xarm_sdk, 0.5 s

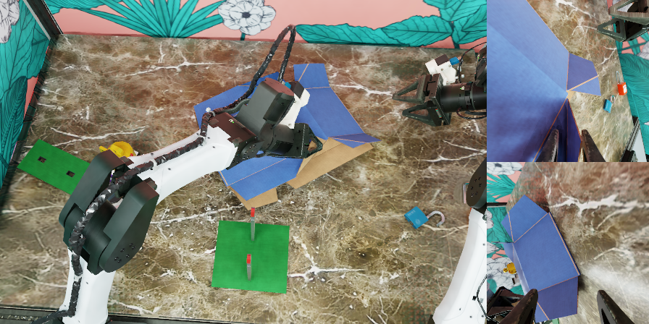R 518 -302 78, 22 76 -61, -17 -59 -79, 56. L 390 -97 106, 22 -72 -66, -31 -69 65, 23. Camera -3 3 873, 41 5 -91, 6 -100 -2
right.set_servo_cartesian([517.9, -301.6, 78.3, -127.8, 0.0, -15.9])
right.set_gripper_position(492)
left.set_servo_cartesian([390.2, -97.0, 106.0, 135.2, -22.1, -3.6])
left.set_gripper_position(203)

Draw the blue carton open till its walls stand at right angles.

right.set_servo_cartesian([517.9, -301.6, 78.4, -127.7, 0.2, -15.9])
left.set_servo_cartesian([384.7, -73.0, 143.0, 133.6, -23.9, -3.0])
left.set_gripper_position(209)
